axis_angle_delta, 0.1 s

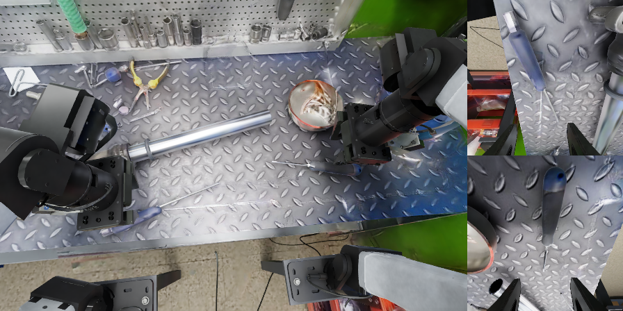R 231 -248 105, 5 15 -99, -99 12 -3, 51. L 167 146 104, 4 -20 -98, 100 3 3, 51. Camera 59 0 552, 37 -8 -93, -10 -99 5

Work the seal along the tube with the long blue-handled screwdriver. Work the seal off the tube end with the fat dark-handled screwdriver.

right position: -0.1 0.3 -0.6; rotation: 0.26 0.37 -0.89 4.0; gripper: 5.0
left position: -0.6 -0.4 -0.5; rotation: -0.26 0.31 0.91 3.9; gripper: 5.0
